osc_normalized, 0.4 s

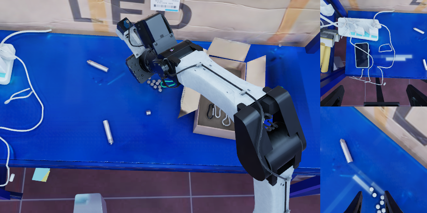R 442 -14 72, 43 35 -83, 65 -76 2, 35. L 274 353 296, 44 0 -90, 0 -100 0, 95. Camera 0 -1 853, 37 -9 -92, -3 -100 8

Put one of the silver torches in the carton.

[0.071, 0.279, -0.090, 0.033, -0.010, 0.271, 0.26, 0.000, 0.000, 0.000, 0.000, 0.000, 0.000, -1.00]
